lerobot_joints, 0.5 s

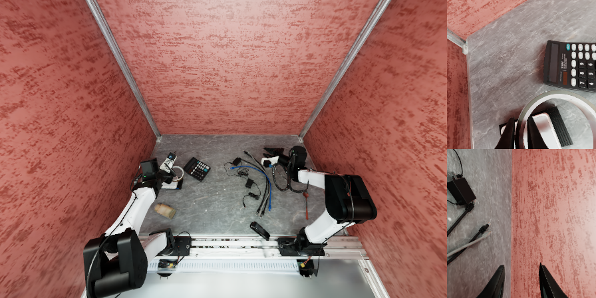R joints -1 100 46 36 -42 -87, 449 -196 168, 71 66 -24, 34 -2 94, 35. L joints 12 68 38 -12 9 34, 338 350 144, 75 -1 -66, -29 -90 -32, 12. Camera -54 59 800, 64 -1 -77, 0 -100 1
{"right_j1.pos": -0.7, "right_j2.pos": 99.9, "right_j3.pos": 46.3, "right_j4.pos": 36.2, "right_j5.pos": -41.9, "right_j6.pos": -87.1, "right_grip.pos": 38, "left_j1.pos": 12.4, "left_j2.pos": 68.2, "left_j3.pos": 37.8, "left_j4.pos": -11.9, "left_j5.pos": 9.3, "left_j6.pos": 34.3, "left_grip.pos": 13}

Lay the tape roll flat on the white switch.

{"right_j1.pos": -1.2, "right_j2.pos": 101.4, "right_j3.pos": 46.9, "right_j4.pos": 35.2, "right_j5.pos": -41.8, "right_j6.pos": -87.8, "right_grip.pos": 39, "left_j1.pos": 27.6, "left_j2.pos": 79.5, "left_j3.pos": 45.0, "left_j4.pos": -21.2, "left_j5.pos": 22.6, "left_j6.pos": 34.3, "left_grip.pos": 0}
